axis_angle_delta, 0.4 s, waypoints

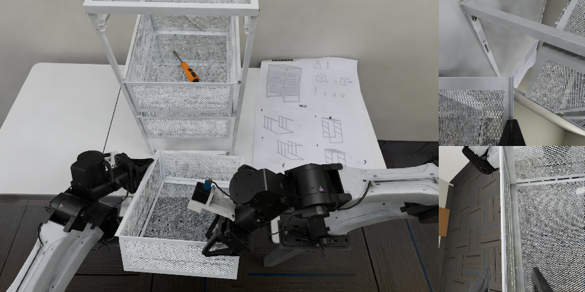R -72 1 259, -36 69 -62, 81 -10 -58, 44. L 171 187 133, 66 -62 -43, 51 -5 86, 3. Camera -166 -11 828, 50 -1 -87, 2 -100 2

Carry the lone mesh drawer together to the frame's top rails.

right position: 0.6 -0.5 1.6; rotation: 0.68 -0.61 0.41 3.6; gripper: 4.5
left position: -0.4 0.0 -0.8; rotation: 0.15 0.99 0.00 2.4; gripper: 0.0
